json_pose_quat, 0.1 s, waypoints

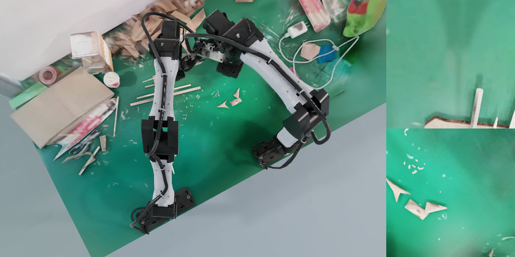R 294 -164 191, -1 0 -100, 66 -75 0, 40. L 399 -14 60, 1 -1 -100, -99 16 -2, 3. Camera 87 71 1225, 9 -5 -99, -48 -88 0
{"right": {"position": [0.294, -0.164, 0.191], "rotation": [0.001, -0.937, -0.350, 0.003], "gripper": 0.040}, "left": {"position": [0.399, -0.014, 0.060], "rotation": [0.002, -0.648, 0.761, -0.009], "gripper": 0.003}}

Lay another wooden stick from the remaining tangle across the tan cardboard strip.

{"right": {"position": [0.294, -0.164, 0.190], "rotation": [0.000, -0.935, -0.356, 0.005]}, "left": {"position": [0.398, -0.020, 0.038], "rotation": [0.000, -0.617, 0.787, 0.007], "gripper": 0.000}}
